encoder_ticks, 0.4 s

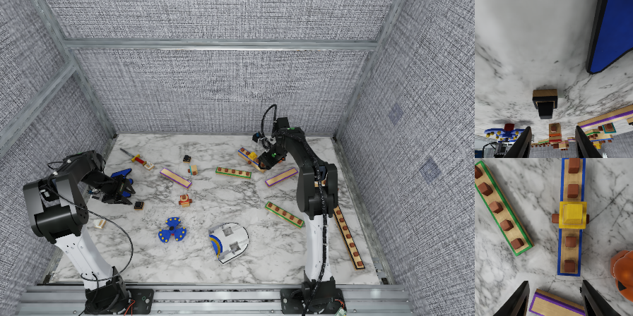R joints 7 131 115 -57 -19 -37, 505 -183 78, 24 35 -91, 74 -67 -7, 53. L joints 21 113 82 -66 26 -67, 342 352 60, 5 -45 -89, 100 -1 6, 44. Camera -128 -60 869, 64 -1 -77, 0 -100 1
2133,3535,3359,1403,1833,1627,53,2284,3334,2984,1296,2345,1291,44

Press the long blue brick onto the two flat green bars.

2145,3566,3398,1435,1871,1647,53,2285,3334,2984,1296,2345,1291,44
